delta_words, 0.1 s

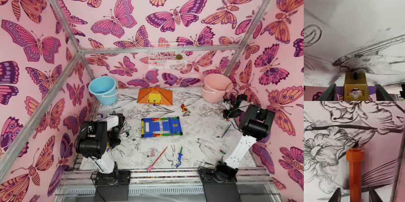R 570 851 529, 7 96 28, 99 -10 12, 34. L -296 843 306, -41 87 -27, 53 0 -85, 51. Camera 872, -1 78 63, 100 2 0

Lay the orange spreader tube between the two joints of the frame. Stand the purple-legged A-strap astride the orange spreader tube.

R right 0 close 34 L tipaway 0 close 37
